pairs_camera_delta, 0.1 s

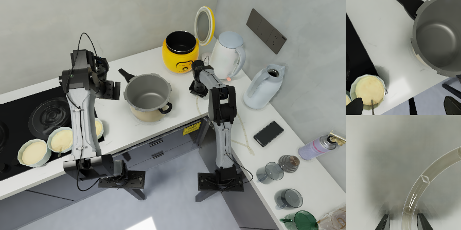R 150 -118 1125, 6 35 94, 89 41 -20, 32. L -265 -91 764, -1 2 100, 100 6 1, 92. Camera 934, 2 -49 -87

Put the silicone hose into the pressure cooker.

R: position x=+0 y=+0 z=+0 grip=-24 | L: position x=+0 y=+0 z=+0
